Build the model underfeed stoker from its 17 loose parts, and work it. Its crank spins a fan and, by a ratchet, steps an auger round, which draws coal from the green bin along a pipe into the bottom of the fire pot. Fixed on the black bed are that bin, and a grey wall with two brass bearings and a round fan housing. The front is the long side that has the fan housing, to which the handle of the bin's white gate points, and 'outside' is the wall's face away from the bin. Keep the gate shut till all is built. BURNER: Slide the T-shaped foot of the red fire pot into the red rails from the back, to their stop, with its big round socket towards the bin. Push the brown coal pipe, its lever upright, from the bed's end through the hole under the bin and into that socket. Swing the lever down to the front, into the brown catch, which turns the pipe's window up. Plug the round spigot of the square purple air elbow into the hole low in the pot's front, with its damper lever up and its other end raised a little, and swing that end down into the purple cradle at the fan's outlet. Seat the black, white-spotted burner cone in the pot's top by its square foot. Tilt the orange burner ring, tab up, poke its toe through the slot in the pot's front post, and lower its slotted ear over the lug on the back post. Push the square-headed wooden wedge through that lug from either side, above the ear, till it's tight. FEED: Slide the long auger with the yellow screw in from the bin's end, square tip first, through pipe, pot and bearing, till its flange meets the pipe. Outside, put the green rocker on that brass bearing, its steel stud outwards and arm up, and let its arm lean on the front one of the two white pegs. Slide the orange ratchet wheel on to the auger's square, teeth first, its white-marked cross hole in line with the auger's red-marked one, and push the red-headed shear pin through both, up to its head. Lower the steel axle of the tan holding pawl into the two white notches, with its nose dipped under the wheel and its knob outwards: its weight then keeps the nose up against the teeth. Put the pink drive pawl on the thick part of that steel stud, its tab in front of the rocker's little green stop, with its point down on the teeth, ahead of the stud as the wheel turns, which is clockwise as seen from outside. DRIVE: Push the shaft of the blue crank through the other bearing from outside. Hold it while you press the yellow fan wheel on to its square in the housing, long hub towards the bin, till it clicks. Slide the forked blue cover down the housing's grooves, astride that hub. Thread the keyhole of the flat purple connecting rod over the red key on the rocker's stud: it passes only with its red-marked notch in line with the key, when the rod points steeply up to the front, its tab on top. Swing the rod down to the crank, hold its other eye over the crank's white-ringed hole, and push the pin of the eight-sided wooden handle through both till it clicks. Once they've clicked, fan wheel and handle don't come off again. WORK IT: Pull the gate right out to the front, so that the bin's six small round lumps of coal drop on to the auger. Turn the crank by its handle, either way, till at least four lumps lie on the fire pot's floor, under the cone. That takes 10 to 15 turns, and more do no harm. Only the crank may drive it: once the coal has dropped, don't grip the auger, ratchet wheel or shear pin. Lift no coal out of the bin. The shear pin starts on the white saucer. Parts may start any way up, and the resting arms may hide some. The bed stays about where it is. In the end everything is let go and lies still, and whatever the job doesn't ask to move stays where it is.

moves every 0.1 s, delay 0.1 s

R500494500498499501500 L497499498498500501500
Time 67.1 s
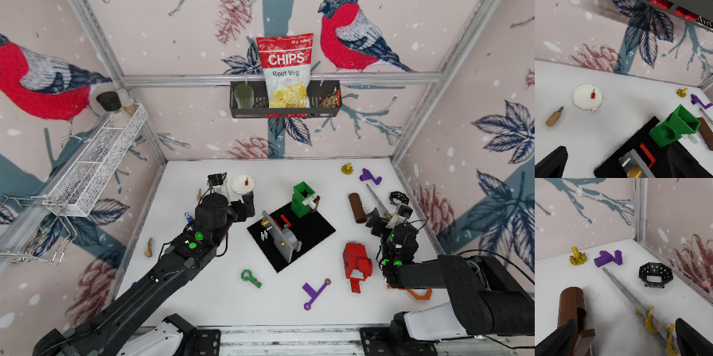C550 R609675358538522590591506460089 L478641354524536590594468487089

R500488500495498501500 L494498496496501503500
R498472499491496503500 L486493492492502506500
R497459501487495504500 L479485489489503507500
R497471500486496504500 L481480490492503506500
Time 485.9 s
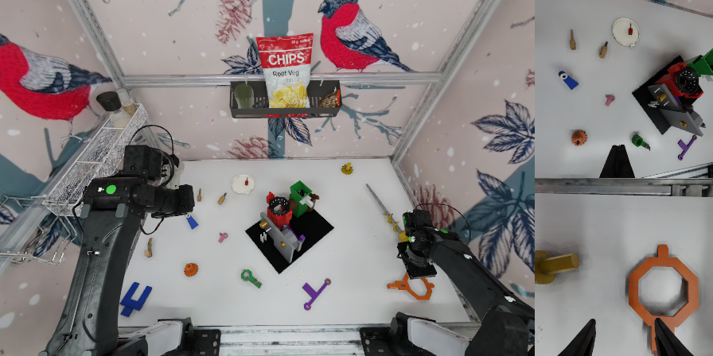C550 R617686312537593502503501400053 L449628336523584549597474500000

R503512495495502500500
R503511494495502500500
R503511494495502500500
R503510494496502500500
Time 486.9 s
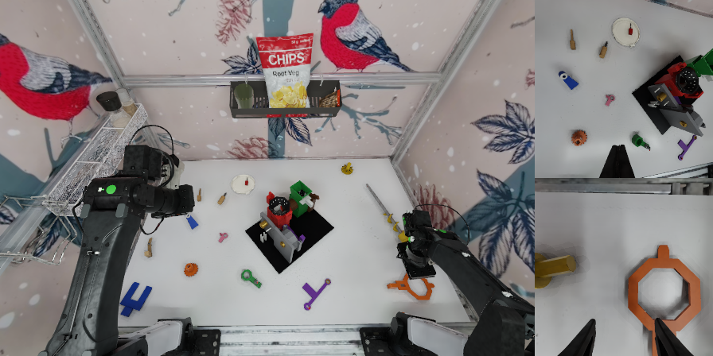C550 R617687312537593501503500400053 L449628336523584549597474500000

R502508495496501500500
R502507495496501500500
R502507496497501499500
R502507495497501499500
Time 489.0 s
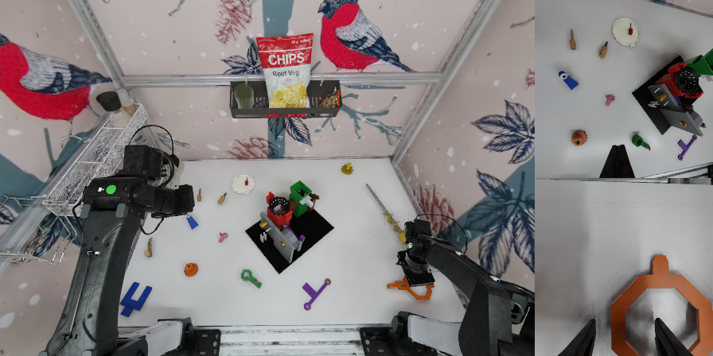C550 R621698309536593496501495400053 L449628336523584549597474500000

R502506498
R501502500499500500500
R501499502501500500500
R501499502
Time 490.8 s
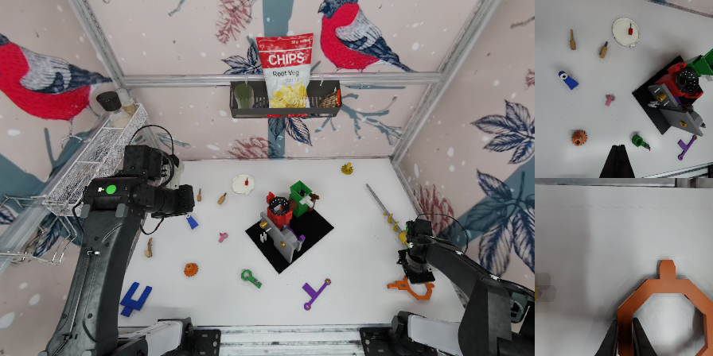C550 R622698310537593497501497400013 L449628336523584549597474500000

R500501499500500500489
R500501499500500500489
R500501499499500500489
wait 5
R500494500 L506501502500500497514
R500487501 L511502505500500493506
R496480503501497499490 L520507507497498487505
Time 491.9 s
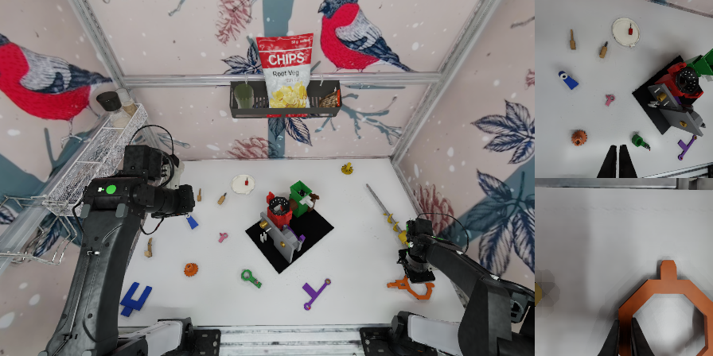C550 R622697311537593498501497400011 L449628336523584549596473501005

R490477501501494498490 L527513508493496482500
R482480497501488496490 L535516508490495477506
R475484495500483495490 L538516508489495474505
R472486497501480494490 L540514508488494473507
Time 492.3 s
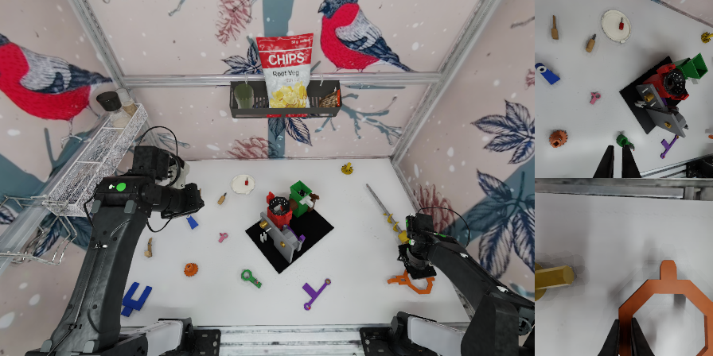C550 R619691314538592505508502400011 L456631338533583545592460506008

R472488498502479493490 L541512507488494473505
R472489500503478493490 L541511507486494473507
R472488502505478494490 L541511506485494473500
R472486506507478494490 L540511506484494474507
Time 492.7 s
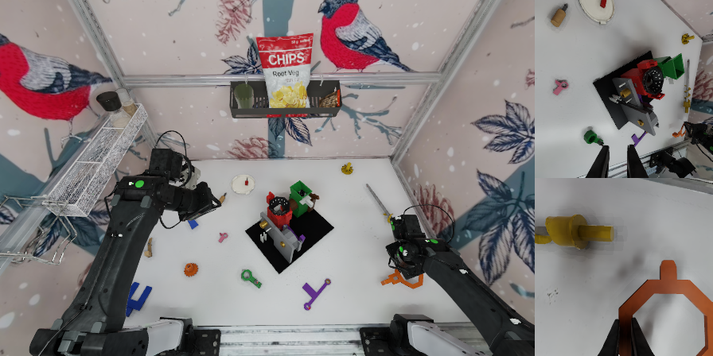C550 R608685317539590521533508406011 L466635340549579537580442518016

R471484509508479494490 L540511505483495474505
R482490505505486495490 L530506504487496480500
R481489508507486495490 L529505504486497482505
R478484512509485496490 L530506503485497482505
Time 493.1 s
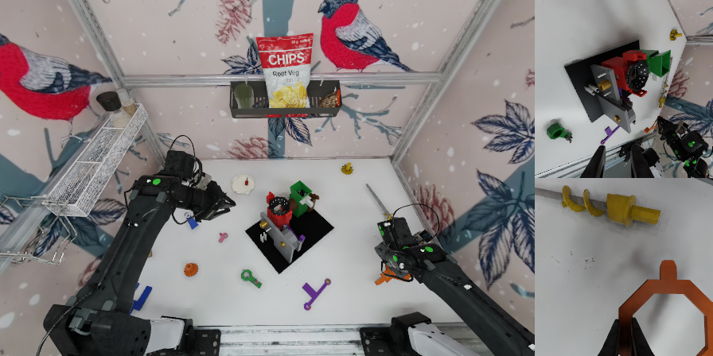C550 R599680320535587536552514416011 L475638342562573530565431532022

R479484512510487497490 L527506501487498484500
R477480515512487498490 L527508501486499484505
R474475519514487498490 L527507501485499484505
R473474520514487499490 L526507501485499485500
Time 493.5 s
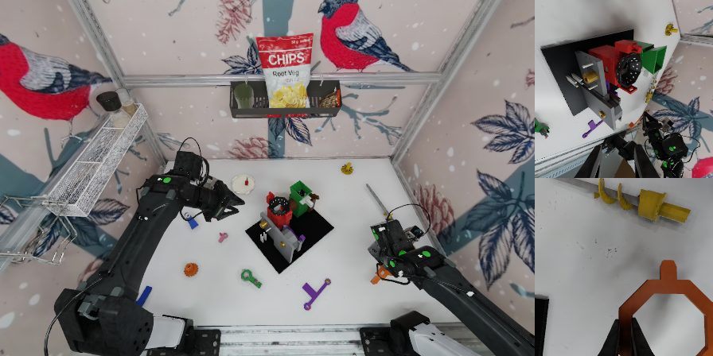C550 R592677323529584546565518426011 L482639343570567524555428542029

R470471522515487500490 L527509500483499485505
R469471522516487501490 L527508499482499485505
R468472521515487501490 L527507499483500485500
R466471521516488501490 L527508499482500485505
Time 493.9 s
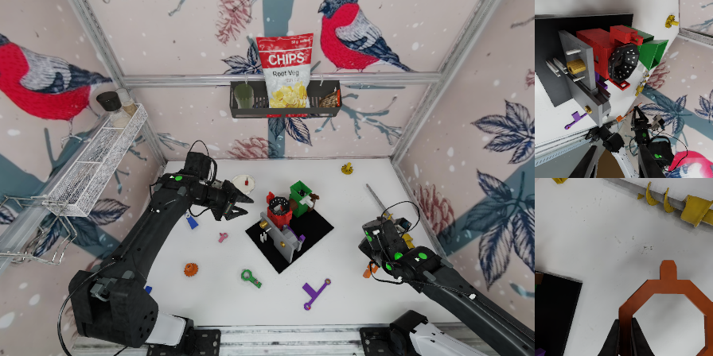C550 R580671328519578559577526441011 L489642344578560515545429554034

R464469522516488502490 L527507498482501486500
R463470522516488502490 L526507498482501486500
R462470522516489503490 L525504499483501487500
R461470522516490503490 L524502499483501487500
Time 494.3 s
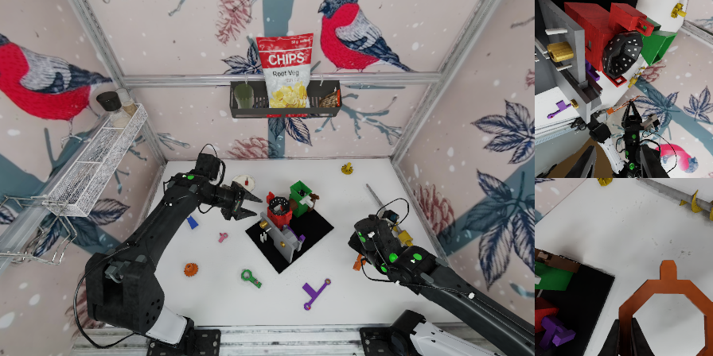C550 R571665332510572568583532454011 L494644345583555509538432563039

R458468523517490504490 L523500500484502488500
R458467523517491505490 L520498500486502489505
R457465523518491506490 L517495500489502491505
R457464523518492506490 L514491501492502491500
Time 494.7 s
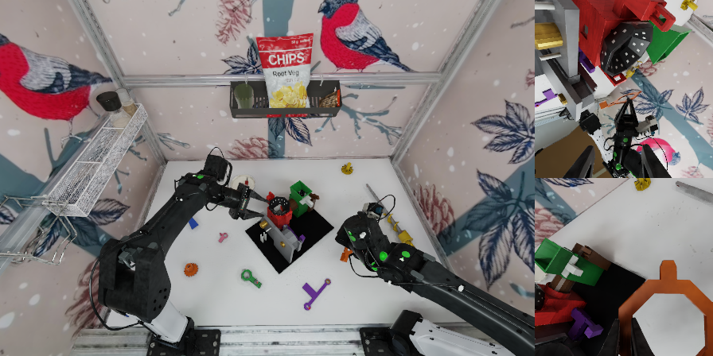C550 R559660338500565576587538468011 L499646346587549502533439572042

R468470518515495505490 L511490500495502493500
R468469517515495506490 L509492499496502494500
R466468517515495507490 L507494498497502495500
R459465519516494507490 L507495498497502496500
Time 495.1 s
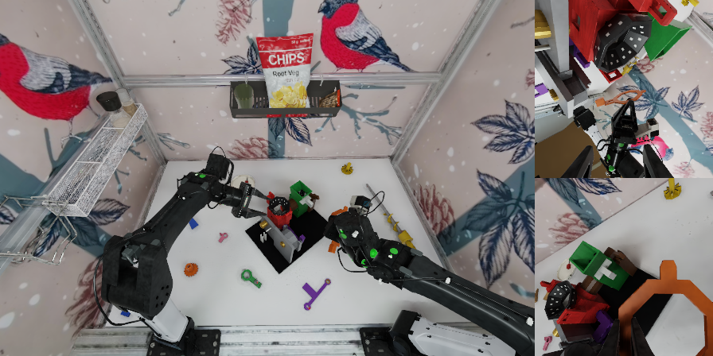C550 R549655342493557582588543478011 L501645347589546501531440574043

R468470515513496507490 L506495498497502496500
R468469515514497507490 L504498496497501498500
R466468516514497508490 L502500495497500499500
R458465518515496508490 L500502493497500501500
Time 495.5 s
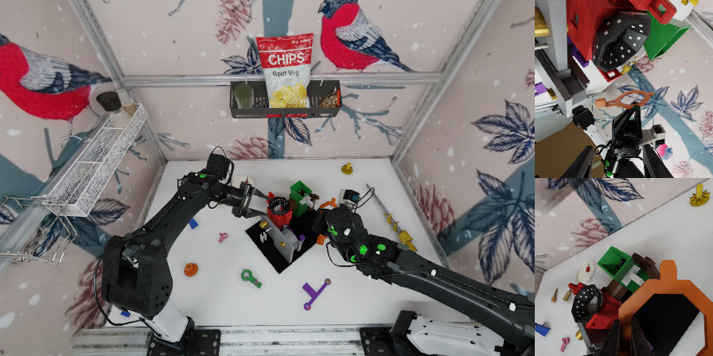C550 R539650347486549586587547487011 L501644347589545501530440574043

R468470514513497508490 L500502493497500501500
R468468513514497508490 L500502493497500501500
R466467513514497509490 L500501493497500500500
R460465515515497509490 L500501492497500500500
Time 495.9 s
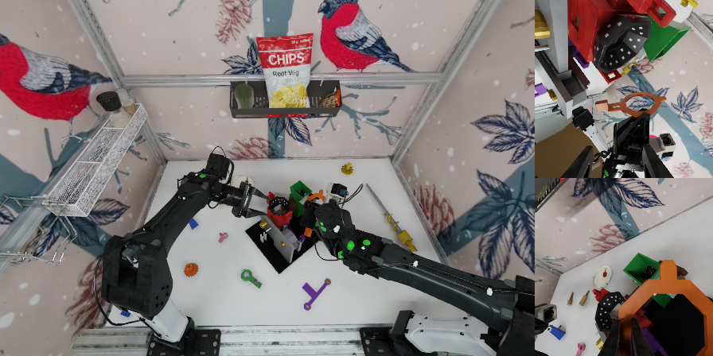C550 R528645352480540590586551496011 L501645347589546501530440574043

R468470512512497508490 L500500492497501500500
R473471510512498508490 L501499493
R476472509511499508490 L501498493
R475473508510499508490 L501498494
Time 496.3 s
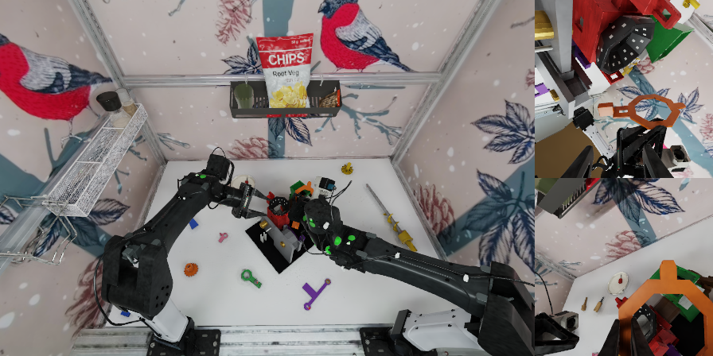C550 R520640356477532592584554502011 L501645347589546501530441575043

R476475506509499508490 L501498494
R481477505509499507490 L501498494
R484479504508499506490 L501498494
R486481503507499506490 L501498494
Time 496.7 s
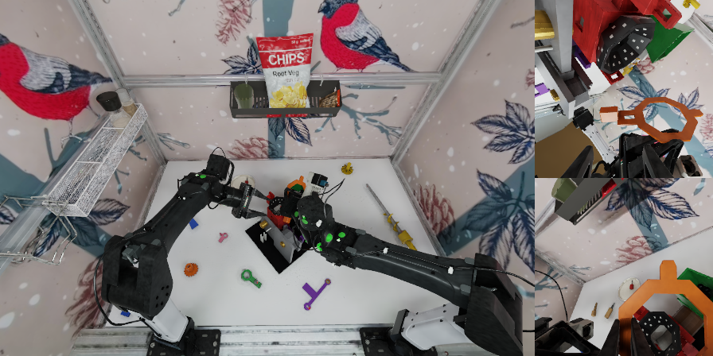C550 R515637358475527593582557506011 L501645347589546501530441575043

R486482502507498506490 L501498494
R486482501507498506490 L501497495
R486483501506497505490 L501497497
R487483501506497505490 L501497497
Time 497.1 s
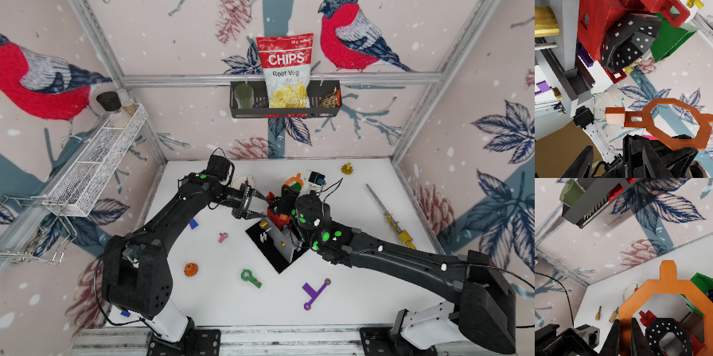C550 R512636359474524593581558508011 L501646346588547499531443576043

R489484500505497505490 L501497498
R490487499504497505490 L501497498
R491488498504497504490 L501497498
R491489498504497504490 L501497498
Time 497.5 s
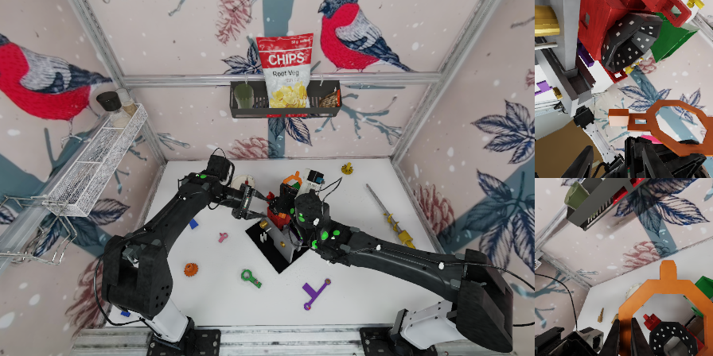C550 R511634360473523594581558509011 L501646346588547499531443576043

R491489498503498504490 L501497498
R491490498503498504490 L500497498
R491490498503498504490 L500497498
R492491498503498504490 L500497499
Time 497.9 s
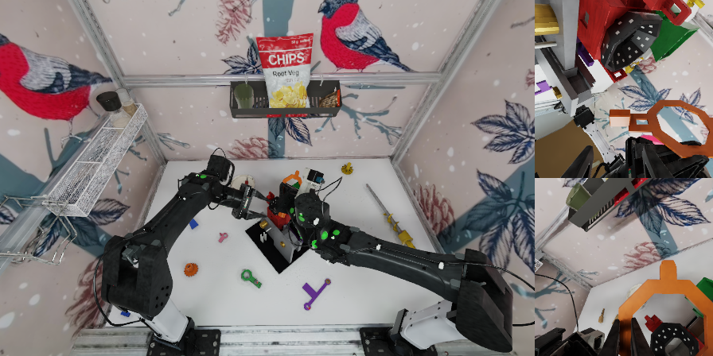C550 R511634360473522594581558510011 L501645346588547499531442576043

R492491498503498504490 L500498499
R492491497503498504490
R492491497503498504490
R492491498503498504490
R492491498503498504490
R492491497503498504490
R492491497503498504490
R492491498503498504490
R492491498503498504490
R488485495505496507490
R484479493506495509490
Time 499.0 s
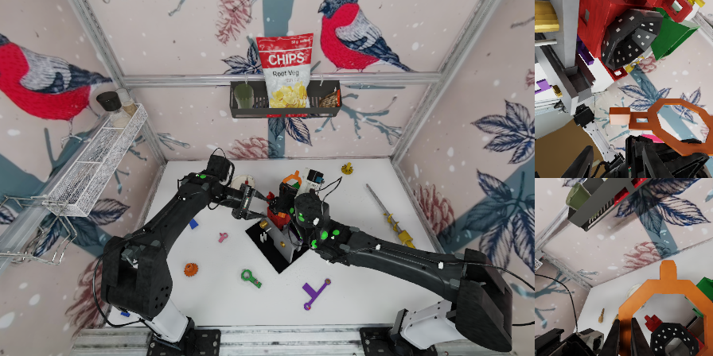C550 R511634360473522594581558510011 L501645345589546499531443576043

R485480494506495508490
R487484494505496507490
R492489497504497505490
R494493498502498503490
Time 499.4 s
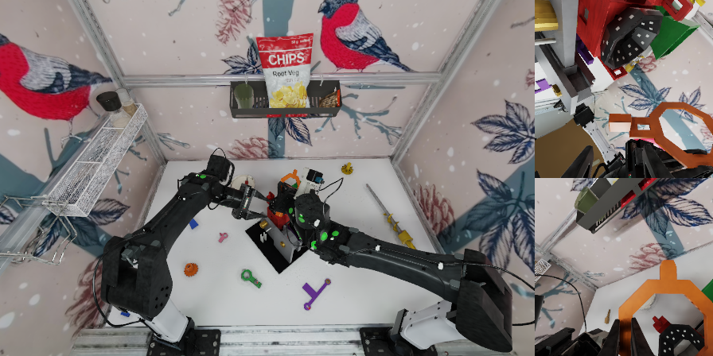C550 R509632359471519594579561513011 L501645345589546499531442576043

R496496499501499502490
R498499500500499501490
R499500500500500500490
R498500500
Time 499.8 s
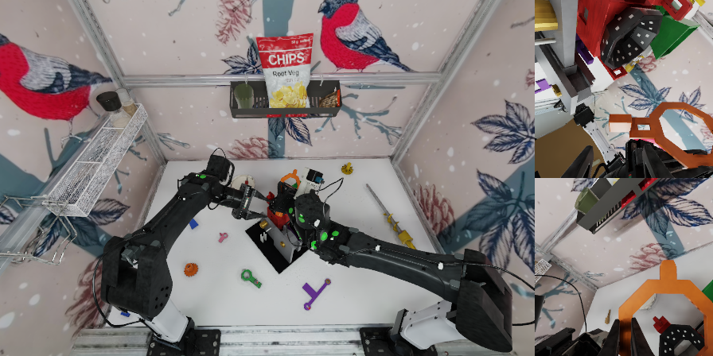C550 R509632359471519594579560512011 L501645345589546499531442576043

R497498499
R497497499
R497497499
R497496500
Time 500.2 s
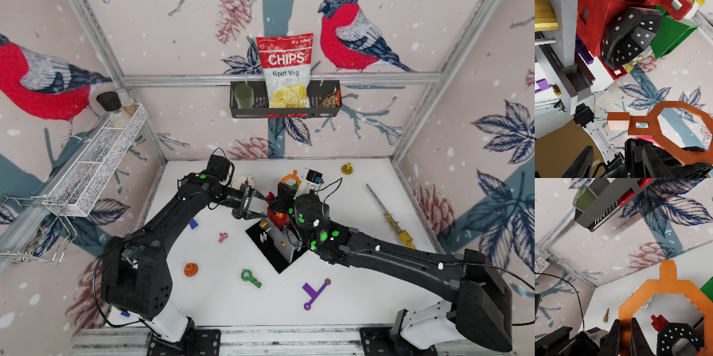C550 R510633359471520594579560512011 L501645345589546499531442576043

R497496500
R497496500
R497496500
R497496500
R497496500
R498495500
R499495500
R499494500
R499494500
R499494500
R499495500
R499495500
R499495500
R499496500
R499496500
R499496500
R499496500
R499496500
R499496500
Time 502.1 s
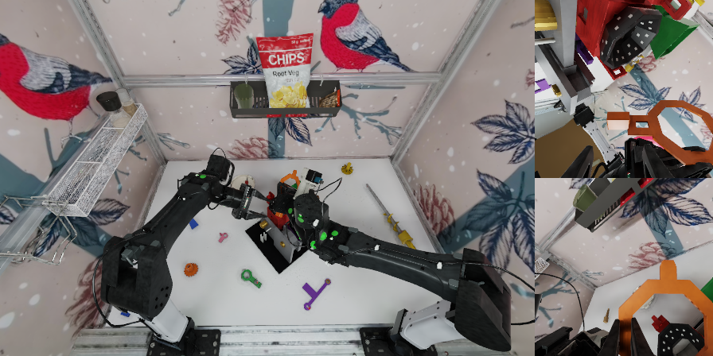C550 R509633359471520594579560512011 L501645345589546499531442576043

R499497500
hold
hold
hold
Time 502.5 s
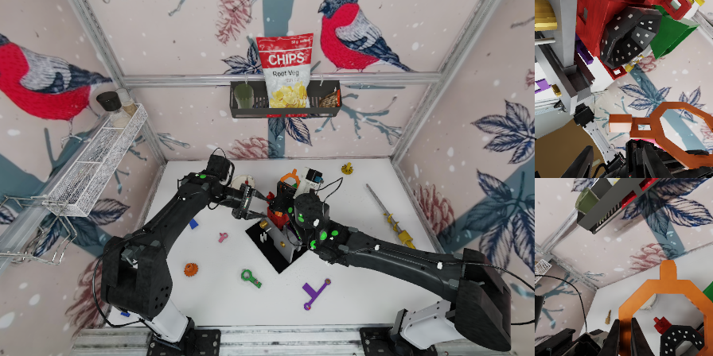C550 R509632359471519594579561513011 L501645345589546499531442575043

hold
L503501500
L506502500500500499500
L511505500
L514507500500501498500
L514509499
L509510499
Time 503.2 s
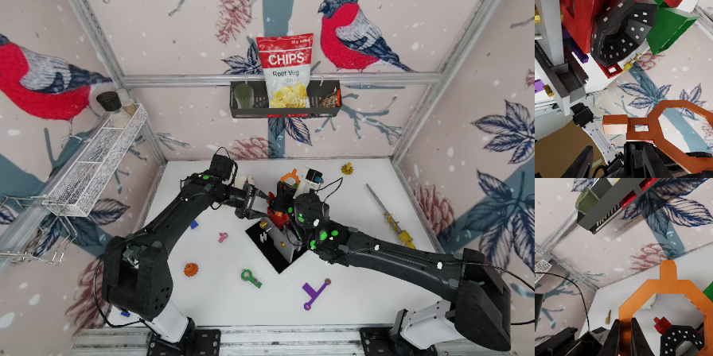C550 R509632359471519594579561513011 L504644345589545499531440574043

L508511500
L508512500497500500500
L509513499
L508514499497500500500
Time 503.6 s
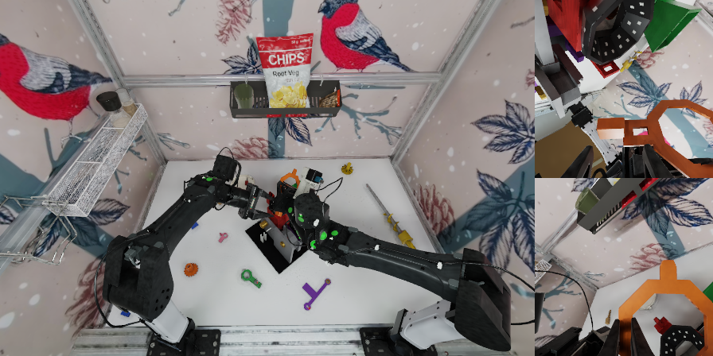C550 R509632359471519594579561512011 L507644345590544498531439573043

L507516500497499500500
L506516501496499501500
L504515501496499501500
L503514501497499501500
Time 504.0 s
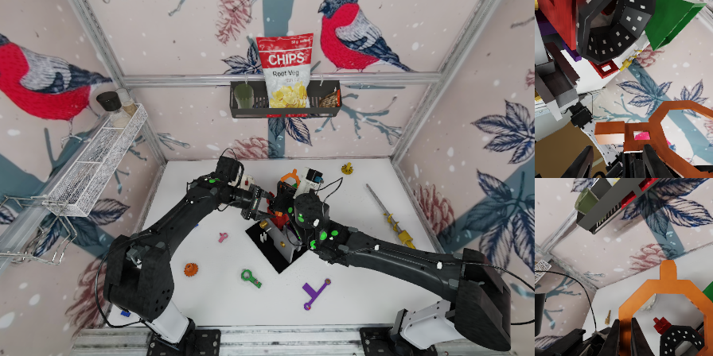C550 R509632359471519594579560512011 L508645345590543498531438572043

L502514501497499501500
L502514500496499501500
L502515500496499502500
L502515499496499502500
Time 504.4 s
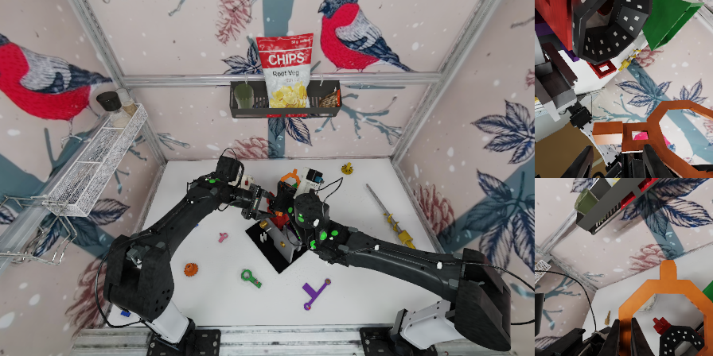C550 R509632359471519594579560512011 L508644345590543498531438572043

L502515499496499502500
L502515499496499502500
L502515499496499502500
L502515499496499502500
L502515499496499502500
L501515499496499502500
L502515499497499502500
L502521499495499502500
L502526498494499503500
L503529498493499503500
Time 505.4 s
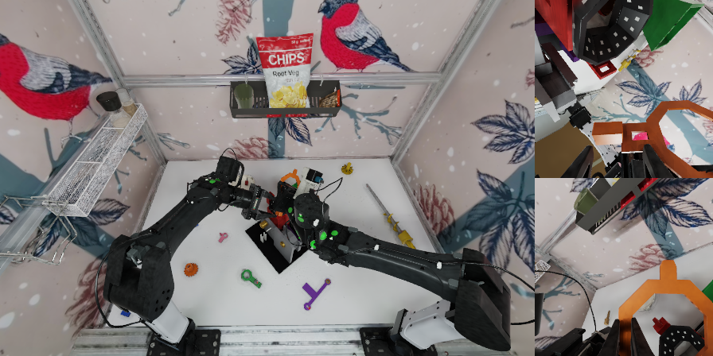C550 R509632359472519594579560512011 L509645345591542499530438572043

L503528498493499504500
R500497499 L503526498493499504500
R500496499 L503525498493499504500
R500497499 L502517499495499503500
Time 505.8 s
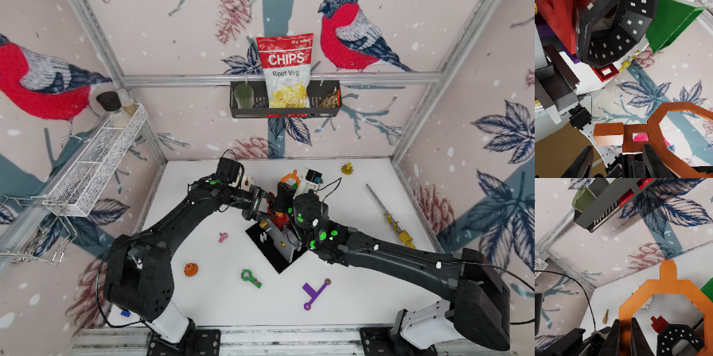C550 R509633359472520594580559511011 L509646345591542499530438573043

R500497499 L501509499497500502500
R500497499 L501509499497500502500
R500497499 L501509499497500502500
R500496499 L501510499497500502500
R500497499 L501510500497500502500
R500497499 L501510500497500502500
R500497499 L501510500497500502500
R500497500 L501510500497500502500
R500497499 L501510500497500502500
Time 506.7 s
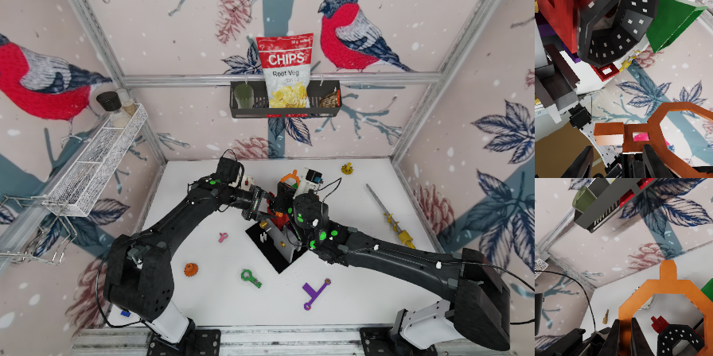C550 R509633359472520594579560512011 L509646345590543499530439573043

R500497499 L501510500497500502500
R500497499 L502510500497500502500
R500497499 L502510500497500502500
R500498499 L501510500497500501500
R500497499 L501510500497500502500
R500498500 L503518500496500503500
R500498500 L503524499494499504500
R500497499 L504529499493499504500
R500498499 L504529499493499504500
R499498499 L503528499493499504500
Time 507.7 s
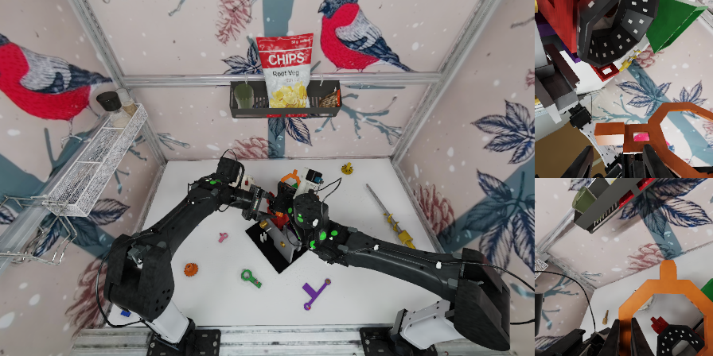C550 R510633360473520594580559511011 L509646345590543498530439573043

R498497499 L503527498493499504500
R498497499 L501516498495500503500
L500502498499500501500
R503503501 L498497500
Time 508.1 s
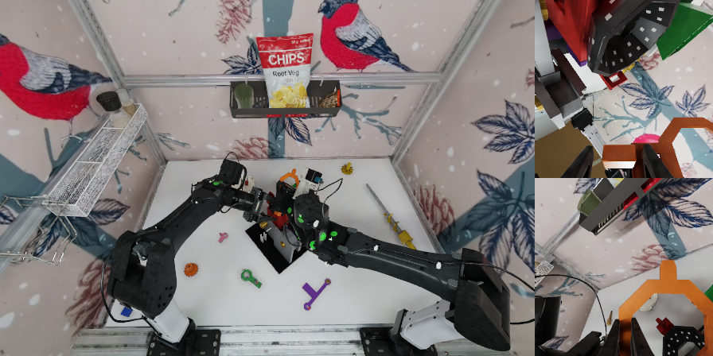C550 R508631359470517594578561513011 L509649345590544497531441575043

R504505501 L498497501
R504506501498501498490 L498496502
R504506501498501498490 L498496502
R504506501498501497490 L499496501
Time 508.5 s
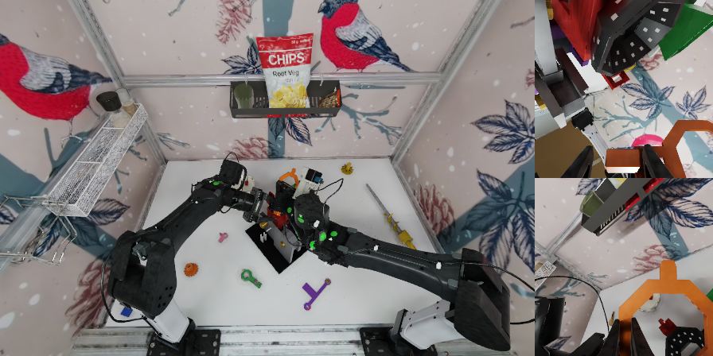C550 R508630359470517594577562514011 L509649345589544497532442575043

R504506501498501497490 L499496501
R504506501498501497490 L499496501
R504506501498501497490 L499496502
R504506501498501497490 L499496502
R504506501498501497490 L499496502
R504506501498501497490 L499496502
R504504501 L499496502
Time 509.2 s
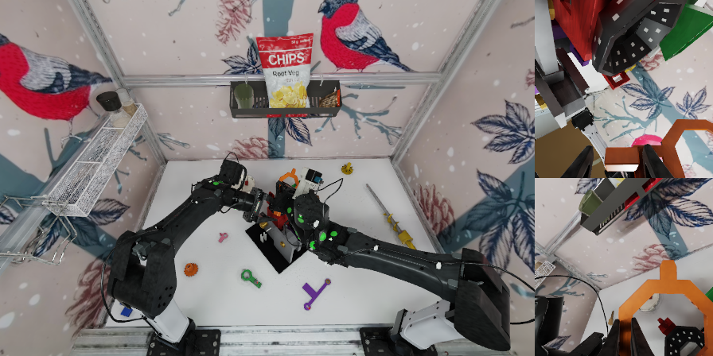C550 R508631359470517594578561513011 L509649345589545497532442575043

R503502501 L499496501
L500497501
L500497500
R501498500 L500497500
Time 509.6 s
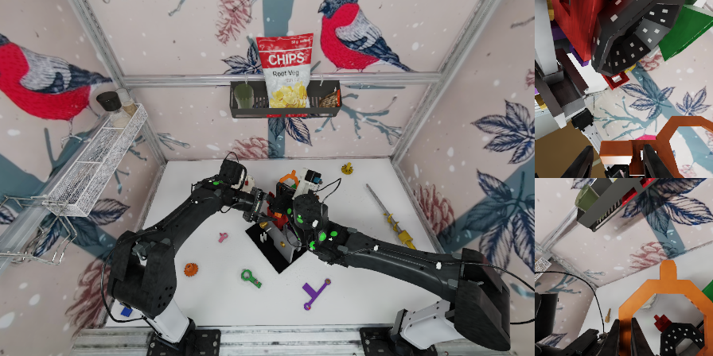C550 R508632359470519594579560513011 L509649345589545497532442575043

R501498500 L500497500
R501498500 L500497500
R500498500 L500497500
R500498500 L500497500
R500498500 L500497500
R500498500 L500497500
R500497500 L500497500
R500497500 L500497500
L501497500
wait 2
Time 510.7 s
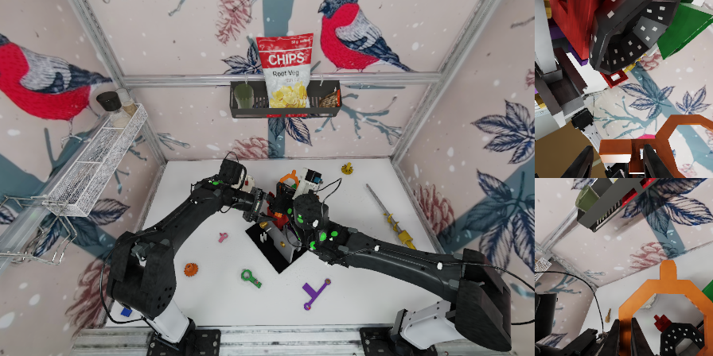C550 R509632359470519594579560513011 L509648345590545497532441575043

hold
L500499500
L499499499
L499500498499500499500
L499500497
L499501497
L499502496
L499502496
L500502496
L500502496
L500502496
L500502496
L500502496
L500502496
L499502496
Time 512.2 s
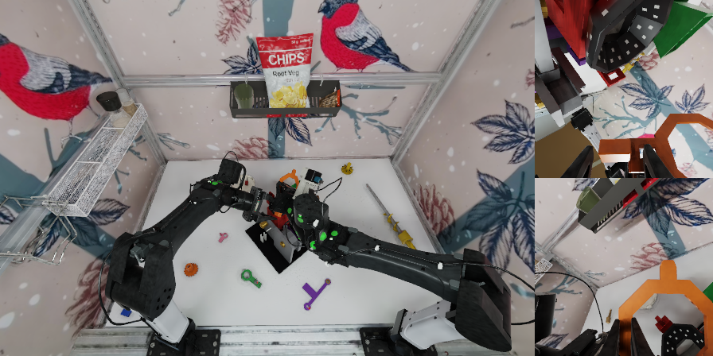C550 R508631359470519594579560513011 L509648345590544498531440574043

L499502497
L500502497
L500502497
L500502497
L500502498
L500502498
L500502498
L500502497
L501502497
L501502497
L500502498
L500502498
L500502498
L500502498
L500504496496500500500
L500505495495500499500
L500505495495500499500
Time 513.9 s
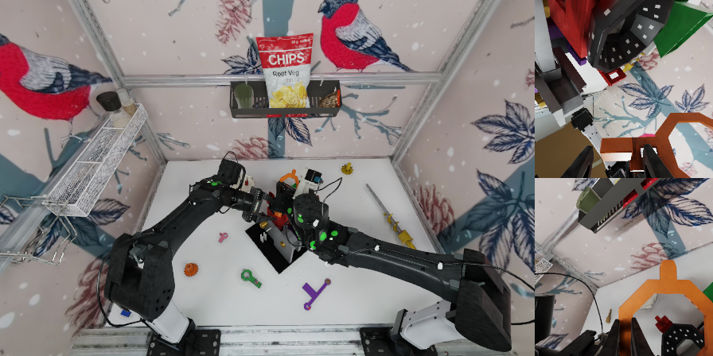C550 R508631359470519594579560513011 L509648344590544498531440574043

L500504496496500499500
L501501499498500500500
L501500500500500500500
hold
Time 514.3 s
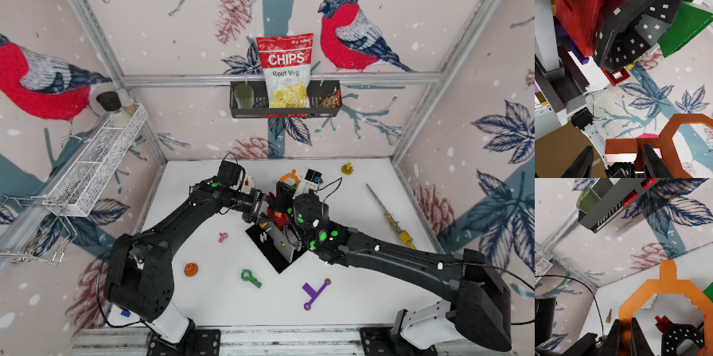C550 R508631359470519594579560513011 L509649344590544498531441575043

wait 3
L500500501499500500460
L500500501499500500460
L500501500499500500475
L500501499498500501475
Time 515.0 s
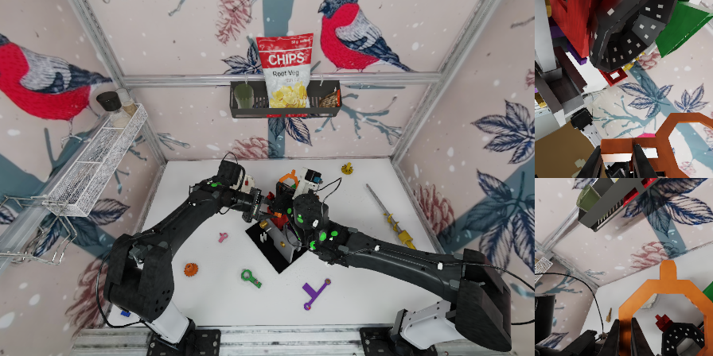C550 R508632359470519593579560513011 L509648344590543498530440574025

L500501499498500501475
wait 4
R501500501501500500514
R501500501501500500512
R501501500500500500510
R501503500 L500501502
R501504500 L501500503
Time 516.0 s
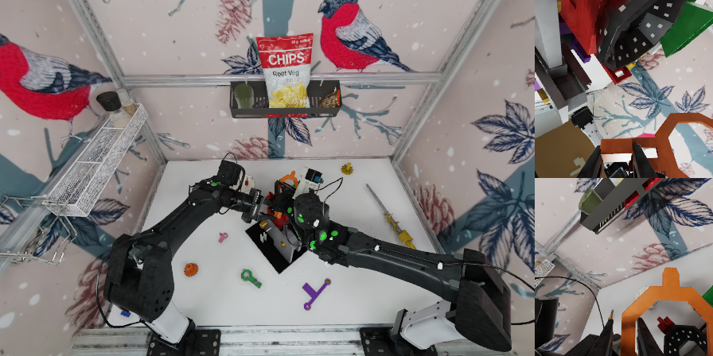C550 R508631359470518594578561513022 L508648343590544497531443576025

R501504500 L501501503
R501504500 L501501503
R501504499 L500501503
R500504499 L501501503
R500503499 L501501503
R500503499 L501501503
R500503499 L501501503
R500503499 L501501503
R500503499 L501501503
R500503499 L501501503
R500503499 L501501503
R500502499 L501501503
L500501503
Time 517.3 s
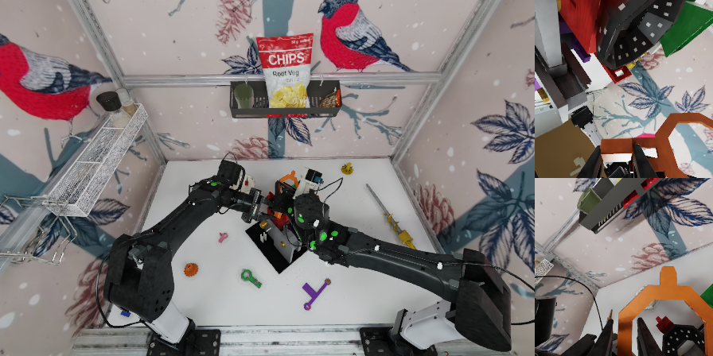C550 R509631359470518594578561513022 L508648343590544497531443576025

L500501503
L501501503
R503501492 L501501503
R506501484 L501501503
R509498476 L501501503
R512494471499500502500 L500501504
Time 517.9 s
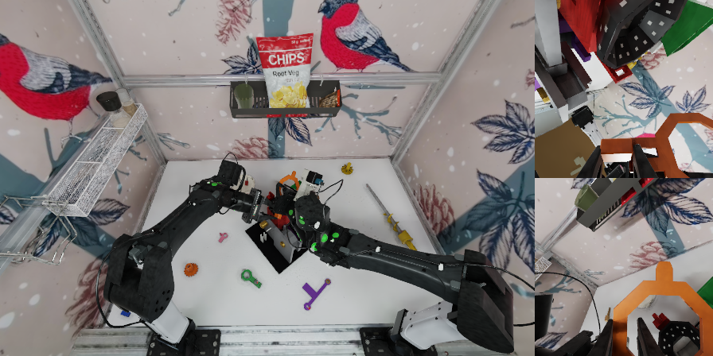C550 R510633357470519593579560513022 L509648343590544496531443576025

R515493470498499497500 L500501504
R518493472498497493500 L500501504
R527487480497496489500 L499500506506500500490
R534484487496495486500 L498500508510501500490
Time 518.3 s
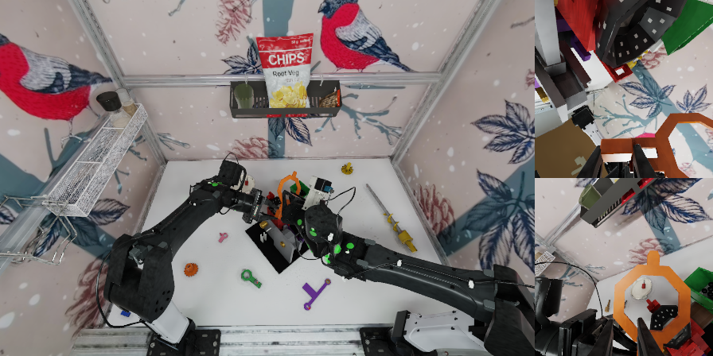C550 R514630349468521592580558514022 L509648343590544496532443575025

R525489493496495488500 L498500508510501500490
R528494495494494484500 L495500509515501501490
R530496493492492481500 L492499510519502502490
R538496490489491479500 L490499513524502502490
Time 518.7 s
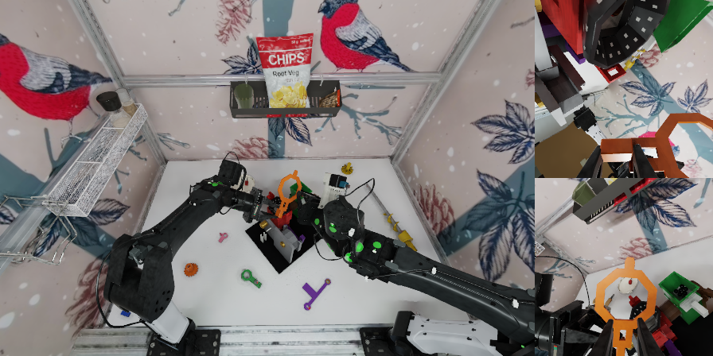C550 R525628347469530590587548514022 L509647344590543497533437570025

R542492488488491480500 L489500514528503503490
R529494488490492485500 L491501512523502503490
R528500486488492485500 L492502512523502504490
R531504486485492485500 L491503513524502505490
